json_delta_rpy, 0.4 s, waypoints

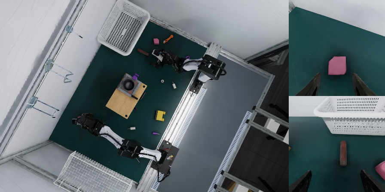R 388 -285 67, 88 12 -46, 9 -99 -7, 92. L 621 343 41, 65 26 -71, 38 -93 0, 61. Camera 286 43 1378, 2 -4 -100, -89 -46 0

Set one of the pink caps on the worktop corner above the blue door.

{"left": {"position": {"x": 21.0, "y": 5.3, "z": -20.6}, "rotation": {"roll": 0.5, "pitch": 0.4, "yaw": -0.5}, "grip": 0.65}}
